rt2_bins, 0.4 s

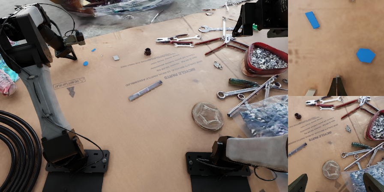R 270 -265 308, 48 2 -88, 3 -100 -1, 92. L 471 369 14, 13 -34 -93, -92 -38 1, 4. Camera -78 11 549, 53 1 -85, 2 -100 0

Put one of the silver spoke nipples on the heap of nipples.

0 128 128 128 128 128 128 0 140 127 188 142 96 127 255
